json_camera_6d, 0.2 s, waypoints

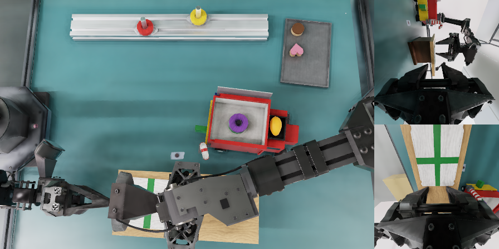R -2 163 665, 4 23 97, 7 -97 23, 53. L -167 157 684, 100 4 -5, -4 -22 -97, 39. Camera 796, -4 -23 -97
{"right": {"position": [-0.002, 0.163, 0.665], "rotation": [-0.996, -0.062, 0.057, 0.073, -0.970, 0.231], "gripper": 0.053}, "left": {"position": [-0.167, 0.157, 0.684], "rotation": [0.055, -0.973, 0.223, -0.040, -0.225, -0.974], "gripper": 0.039}}

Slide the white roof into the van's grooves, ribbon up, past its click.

{"right": {"position": [-0.014, 0.163, 0.667], "rotation": [-0.996, -0.070, 0.059, 0.082, -0.971, 0.225], "gripper": 0.053}, "left": {"position": [-0.166, 0.157, 0.684], "rotation": [0.055, -0.974, 0.221, -0.037, -0.223, -0.974], "gripper": 0.038}}
